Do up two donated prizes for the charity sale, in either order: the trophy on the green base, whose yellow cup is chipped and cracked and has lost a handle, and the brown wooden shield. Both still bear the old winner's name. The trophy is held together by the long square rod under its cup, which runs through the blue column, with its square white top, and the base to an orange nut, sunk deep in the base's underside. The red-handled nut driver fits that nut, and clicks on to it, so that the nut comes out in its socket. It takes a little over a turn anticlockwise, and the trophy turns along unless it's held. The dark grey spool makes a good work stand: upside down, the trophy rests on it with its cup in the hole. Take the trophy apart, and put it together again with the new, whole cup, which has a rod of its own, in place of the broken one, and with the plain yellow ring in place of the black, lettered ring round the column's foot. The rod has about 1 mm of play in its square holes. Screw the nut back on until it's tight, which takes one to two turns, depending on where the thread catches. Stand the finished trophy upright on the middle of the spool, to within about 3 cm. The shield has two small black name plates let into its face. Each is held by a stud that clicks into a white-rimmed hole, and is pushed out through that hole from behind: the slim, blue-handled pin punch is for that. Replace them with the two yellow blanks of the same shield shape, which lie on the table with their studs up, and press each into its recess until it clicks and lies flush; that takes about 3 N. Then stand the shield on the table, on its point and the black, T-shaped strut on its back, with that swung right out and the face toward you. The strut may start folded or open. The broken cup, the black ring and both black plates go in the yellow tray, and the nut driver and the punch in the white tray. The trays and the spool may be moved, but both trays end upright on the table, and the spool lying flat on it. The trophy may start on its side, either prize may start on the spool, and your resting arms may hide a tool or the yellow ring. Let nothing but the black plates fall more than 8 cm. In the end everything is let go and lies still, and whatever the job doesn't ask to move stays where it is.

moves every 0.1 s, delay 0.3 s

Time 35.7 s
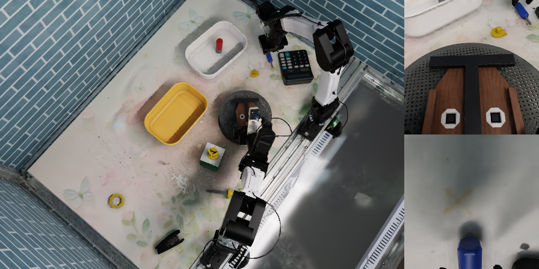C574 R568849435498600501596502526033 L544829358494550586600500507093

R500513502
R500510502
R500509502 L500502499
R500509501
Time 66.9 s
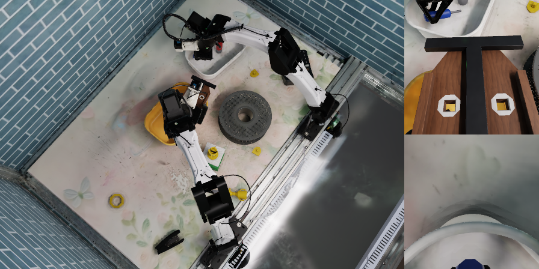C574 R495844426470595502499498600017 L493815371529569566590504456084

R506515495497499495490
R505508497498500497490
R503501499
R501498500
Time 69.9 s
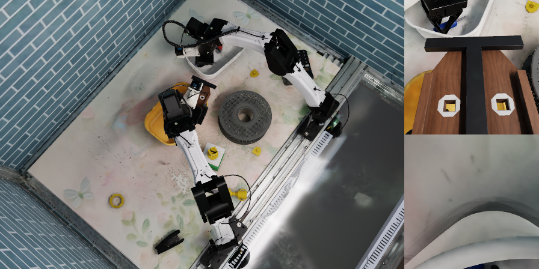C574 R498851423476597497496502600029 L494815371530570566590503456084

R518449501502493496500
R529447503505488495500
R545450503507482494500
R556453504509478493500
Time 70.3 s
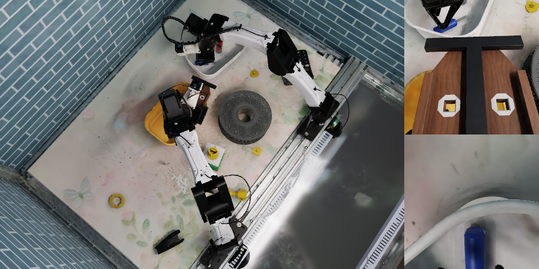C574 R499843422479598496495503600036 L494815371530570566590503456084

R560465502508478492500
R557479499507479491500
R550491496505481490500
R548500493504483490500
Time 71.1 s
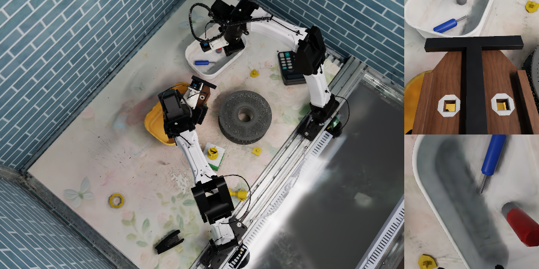C574 R528823420488599499462497592036 L494815371530570566590503456084

R542511491502488493500
R536514492502489493500
R529515494502489494500
R523514497502491495500
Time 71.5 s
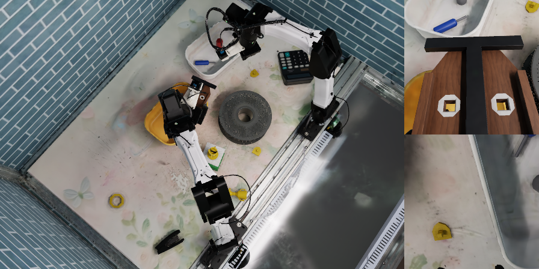C574 R542824416493600499453498588036 L494815371530570566590503456084

R518512500502493495500
R515511501502494496500
R512511501502495496500
R512511500501496496500
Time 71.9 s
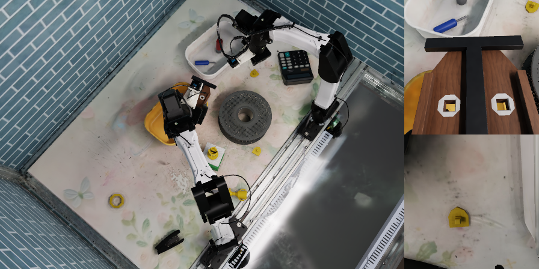C574 R549828413497600499446499584036 L494815371530570566590503456084

R511510500501497496500
R510509500501497496500
R510509501501498496500
R509510501501498496500
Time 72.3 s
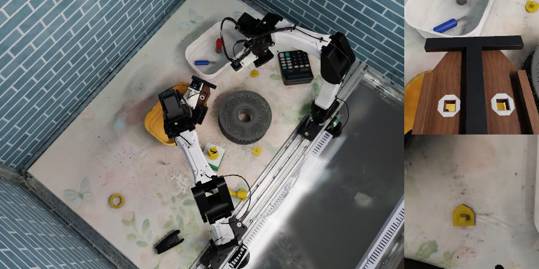C574 R551830413497600499443499582036 L494815371530570566590503456084

R508508501501499496500
R507506501501499496500
R506503502501499497500
R507503501500499496500
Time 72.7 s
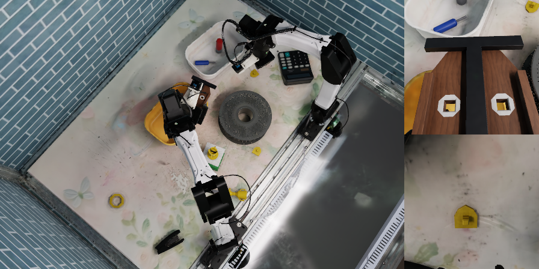C574 R553833412498600499442499581036 L494815371530570566590503456084

R507503501500499496500
R508502501500499496500
R507503500500499496500
R506502499499500496500
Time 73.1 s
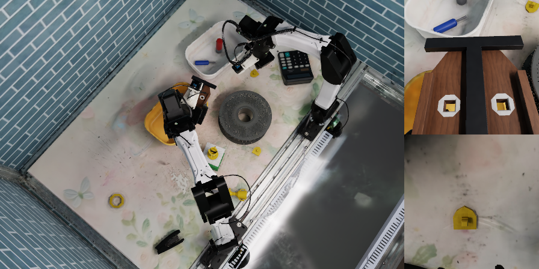C574 R552833413497600500441498581036 L494815371530570566590503456084

R505502498499500497500
R504502498
R501502499
R501502499
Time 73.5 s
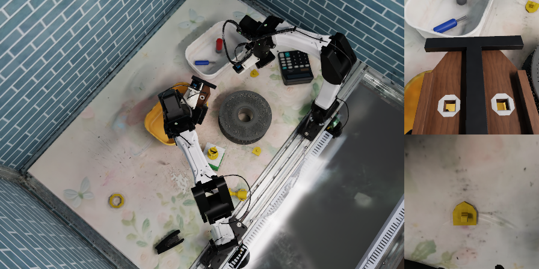C574 R554833413499600501441499581036 L494815371530570566590503456084

R500502499
hold
hold
hold
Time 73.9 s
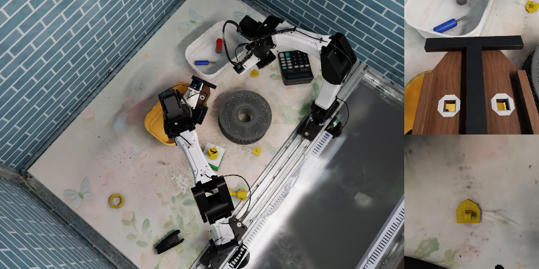C574 R554833413500600501441500581036 L494815371530570566590503456084

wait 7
R498508500
R496516501501502501500
R495526501501503501500
R494529502501503502500
R492520504502503503500
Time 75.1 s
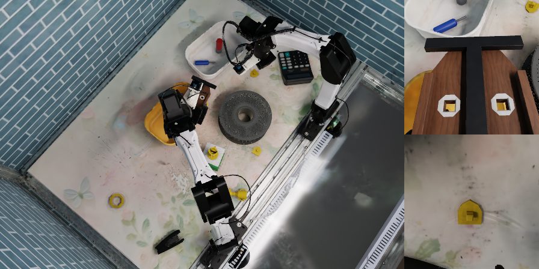C574 R555836412502600500441501581036 L494815371530570566590503456084

R492515504502502504500
R492512504502501504500
R493514503502501503500
R494514503
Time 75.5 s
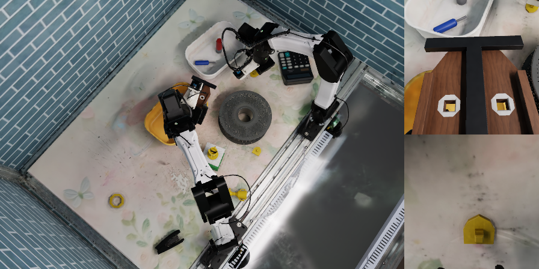C574 R556844412503600498443503582036 L494815371530570566590503456084

R493509503
R493507503
R493506503
R495508502
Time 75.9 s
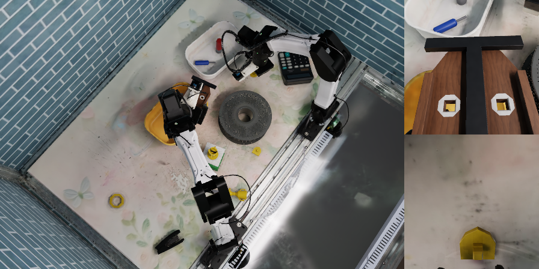C574 R556848412503600499444503583036 L494815371530570566590503456084

R495507501
R495507502
R494506502
R495505502
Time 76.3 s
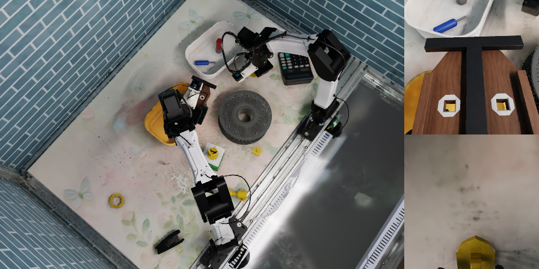C574 R555851412502600499444502583036 L494815371530570566590503456084

R495503502
R495501502
R495500502
R495500501500500501474
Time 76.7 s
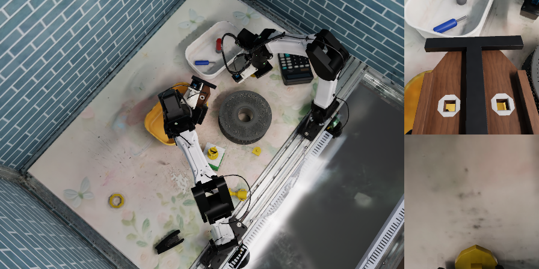C574 R555853412502600499444502583036 L494815371530570566590503456084

R496499501500500501474
R496499501500500501486
R497499500
R497498500
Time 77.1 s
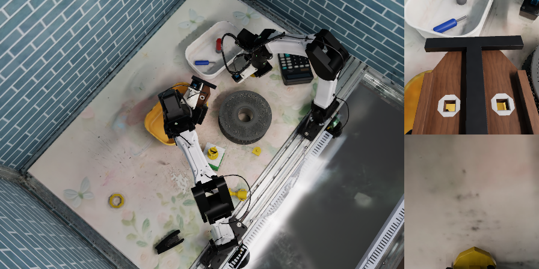C574 R555853412502600500444501583010 L494815371530570565590503456084

R497498501
R497498501500500501490
R497499500500500501490
R498499500500500501494
R498499500500500501494
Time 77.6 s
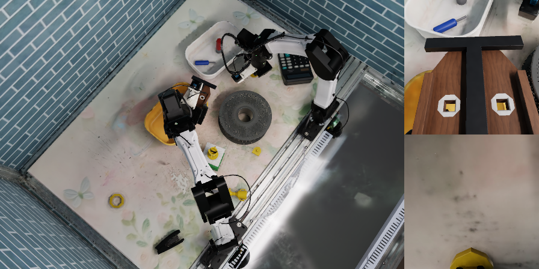C574 R555853412502600500444501583009 L494815371530570565590503456084

R499499500500500501494
hold
hold
hold
hold
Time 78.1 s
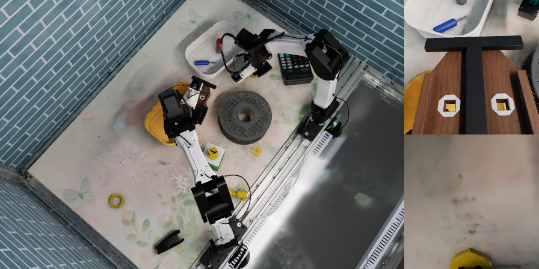C574 R554853412501600499444501583007 L494815371530570565590503456084

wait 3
R505489496498502498494
R511480491496503495494
R508463488497510495494
R504451487498516496494
R499450483500522498494
R498456479501527499494
R502468474500530498494
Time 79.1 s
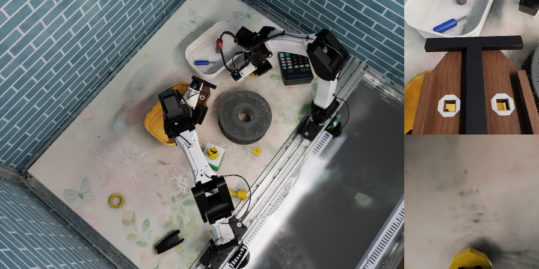C574 R554848411503600497448504585007 L494815371530570565590503456084

R503474473499531497494
R503477475500533498494
R502478476501533499494
R503479476501534499494
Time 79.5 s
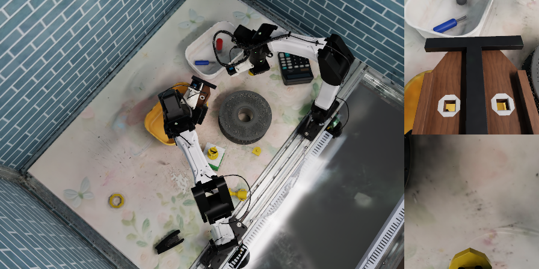C574 R550835404501600498471502596007 L494815371530570565590503456084

R503480477501534499494
R503482479501534499494
R504484479501533500494
R505485479502532500494
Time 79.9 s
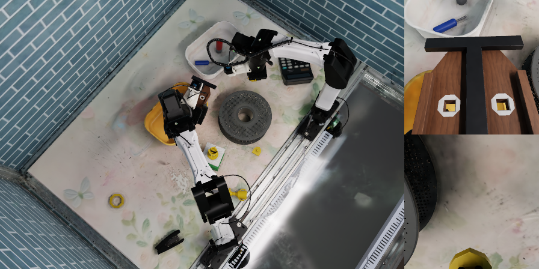C574 R549830396502600498501502600007 L494815371530570565590503456084

R505485479502532501494
R506488479501532500494
R507490479501532500494
R509493479501531499494
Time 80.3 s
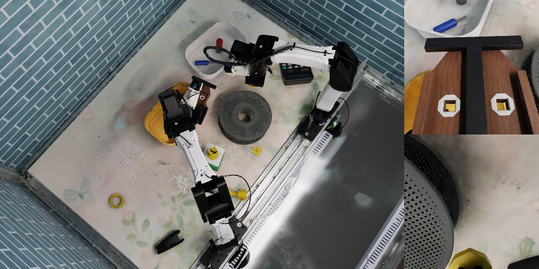C574 R548827390501600498526502597007 L494815371530570565590503456084

R510494479501531499494
R512496480501531499494
R513498481500532498494
R513499481500532498494
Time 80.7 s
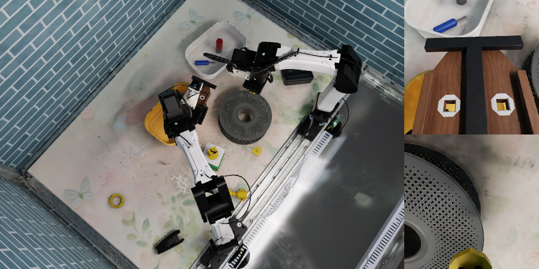C574 R548824382498600498554502584007 L494815371530570565590503456084

R513500482501532498494
R514501482501531498494
R515501483501531499494
R515503484501531499494
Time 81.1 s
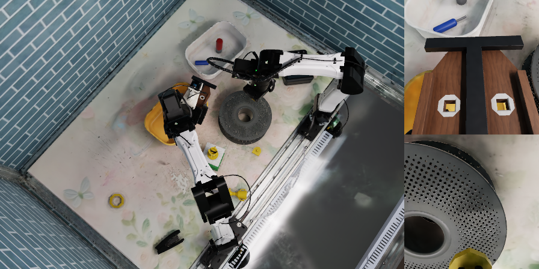C574 R549823375498600498575503566007 L494815371530570565590503456084

R515504485501530499494
R512507487501527499494
R510509489502525500494
R508512492502520501494
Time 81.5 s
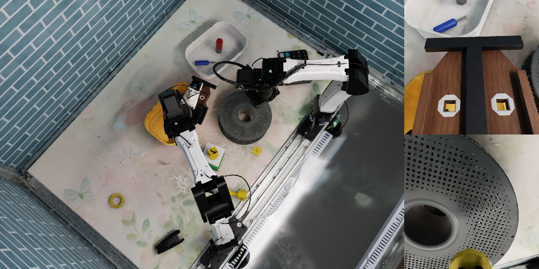C574 R552824369499600498589502546007 L494815371530570565590503456084

R506514494502517501494
R504515498502511502494
R501515501502506502494
R500512502502503502494
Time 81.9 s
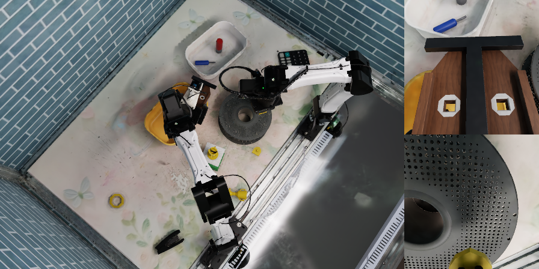C574 R555827364500600497597500525007 L494815371530570565590503456084

R499510503502502502494
R500509503
R502511503
R503509503
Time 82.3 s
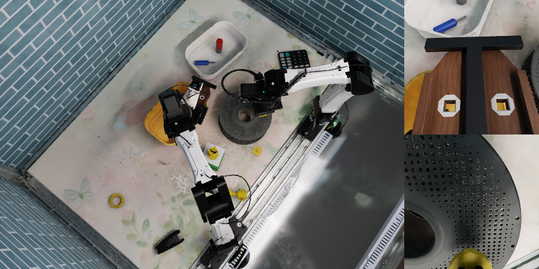C574 R555831363499600497598501520007 L494815371530570565590503456084

R502509503
R502509503
R502509503
R503507503
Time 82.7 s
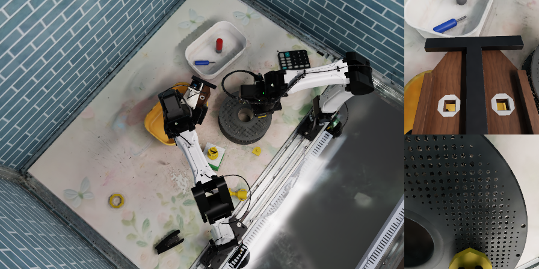C574 R555833363499600497598501520007 L494815371530570565590503456084

R502505503
R502504503
R503504503
R504504503
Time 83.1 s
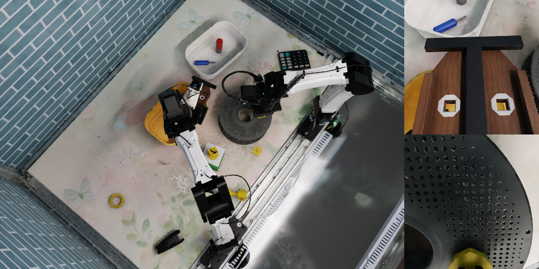C574 R555835363498600497598502519007 L494815371530570565590503456084

R504503503
R502501503
R500500503
R500499503
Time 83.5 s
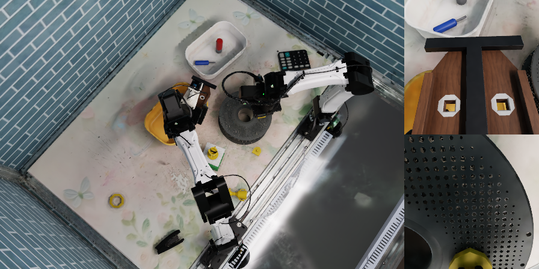C574 R556836363499600497598502519007 L494815371530570565590503456084

hold
hold
hold
hold
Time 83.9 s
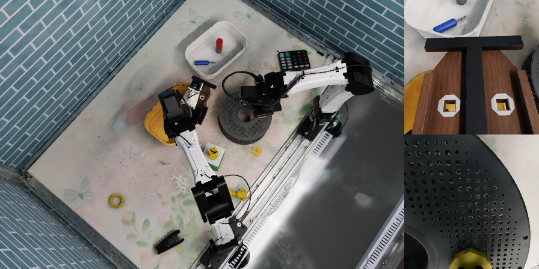C574 R556836364499600499598501519007 L494815371530570565590503456084

hold
R500500500500500500516
R500499500500500500516
R500500500500500500513
hold
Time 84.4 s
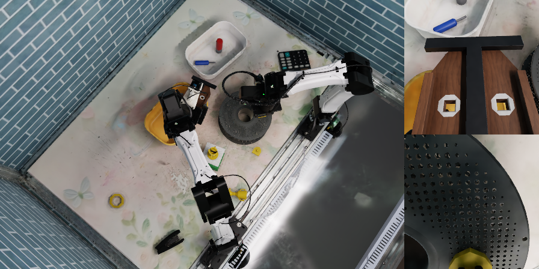C574 R556836364499600499598501519009 L494815371530570565590503456084

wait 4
R506490500500500497500
R512481501500500495500
R507468500502499497515
R499459499503497500515
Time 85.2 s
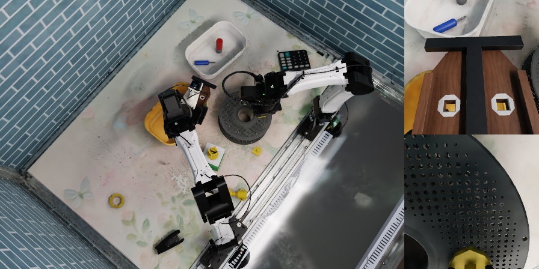C574 R556836364499600499598501519022 L494815371530570565590503456084

R492468489506491503508
R489481480508485504500
R493496472509481503500
R493502470509480504500
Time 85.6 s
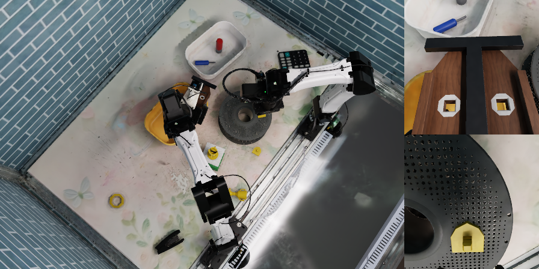C574 R556827364499600501598501522036 L494815371530570565590503456084

R493507470509480505500
R494511469509480505500
R497516469510480504500
R499518469510480504500
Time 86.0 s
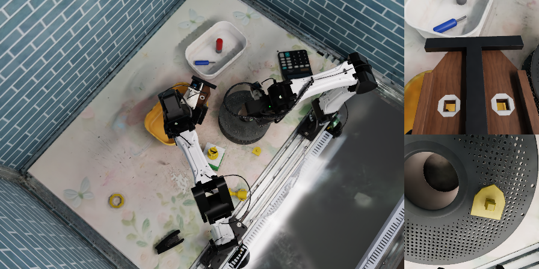C574 R555824352492599509589503546036 L494815371530570565590503456084

R500517470509482506500
R499515474508484507500
R497512482506489506500
R496511486505492505500
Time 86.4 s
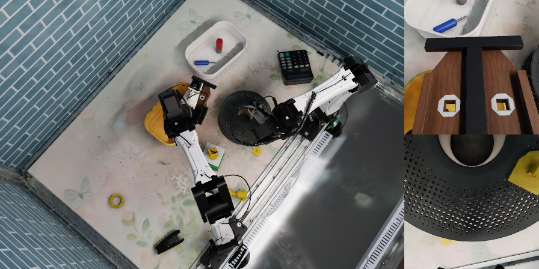C574 R557829340486598514575501566036 L494815371530570565590503456084

R497510488505493505500
R499510488505493504500
R499508491504495503500
R498508494503496503500
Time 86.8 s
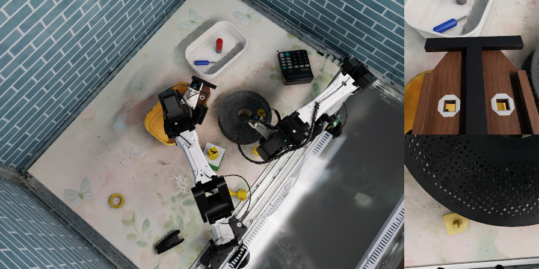C574 R558831334478596516566502575036 L494815371530570565590503456084

R498508495503497503500
R499508494503496502500
R499506493503496502500
R498506494503497502500
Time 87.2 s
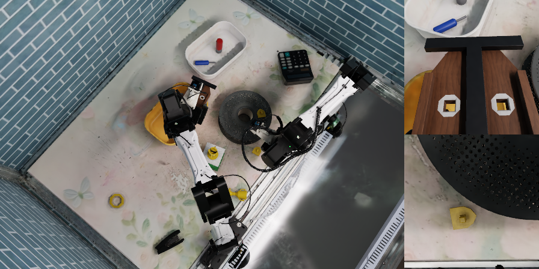C574 R558832332475595517561502579036 L494815371530570565590503456084

R499507495503497502500
R498507498503498501500
R498506499
R497505500
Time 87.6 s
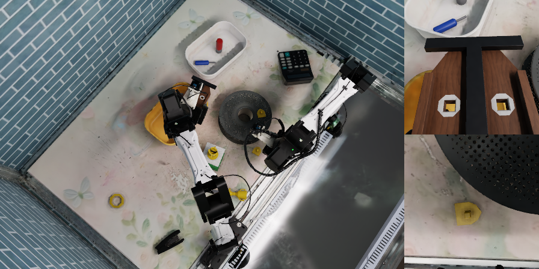C574 R559833329472595516558503582036 L494815371530570565590503456084

R497505500
R498505500
R498505500
R498504500
R499502500
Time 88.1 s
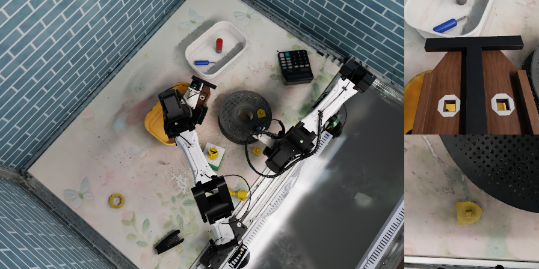C574 R559833329472595517557503582036 L494815371530570565590503456084

hold
hold
hold
R495508501499497501500
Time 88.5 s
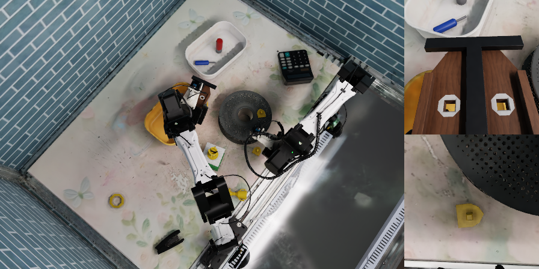C574 R558834329472594518557501582036 L494815371530570565590503456084

R490515500499494501500
R488522503499493501500
R485524503499493501500
R488518501498495501500
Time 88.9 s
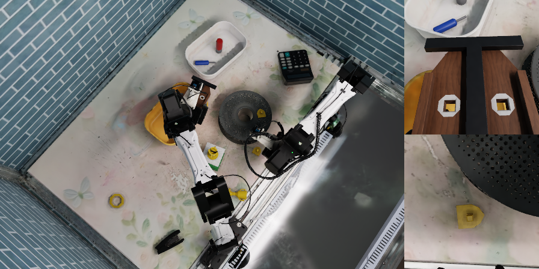C574 R558837329471594518555501584036 L494815371530570565590503456084

R489515500498496501500
R491513499498498501500
R493510499
R494510500
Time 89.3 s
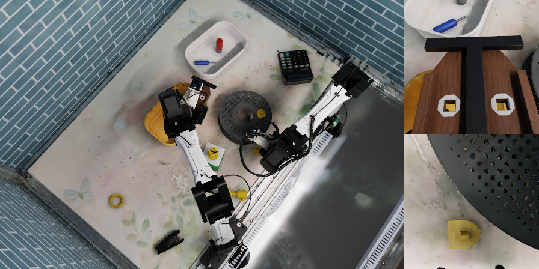C574 R556844332471594518551499586036 L494815371530570565590503456084

R494509500
R495508500
R495508500
R495507500
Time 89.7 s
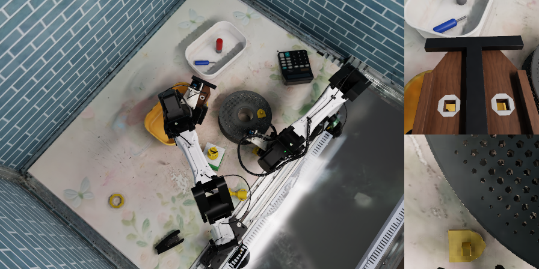C574 R555847332470594518551500586036 L494815371530570565590503456084

R495508501
R496506500
R496506500
R496507499
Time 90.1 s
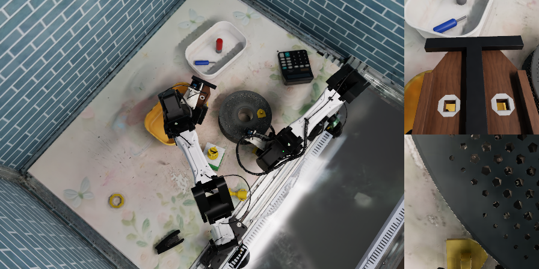C574 R554849333470594518551500586036 L494815371530570565590503456084

R497505500
R497503499
R497501498
R498500498
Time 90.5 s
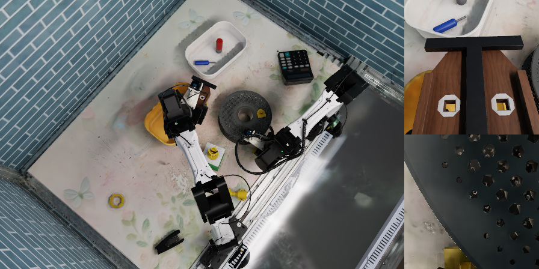C574 R554852333470594518551500586036 L494815371530570565590503456084

R498500499499500499474
R498500499499500499474
R498500499499500499486
R499499498
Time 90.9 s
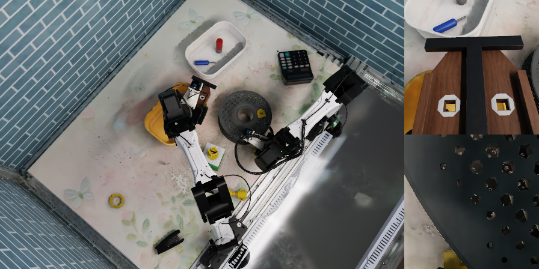C574 R553852333470594517550500586030 L494815371530570565590503456084

R499499497
R499499497
R499498497498500500490
R499498497498500500490
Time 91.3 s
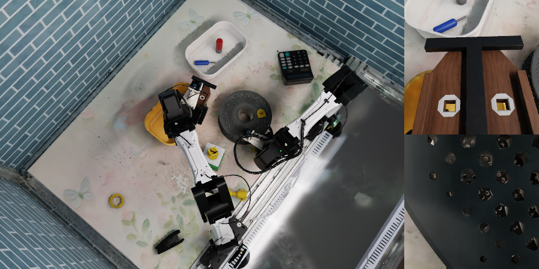C574 R553852334471594518551499586011 L494815371530570565590503456084

R499499498499500500494
R499499498499500500494
R499499499500500500494
hold
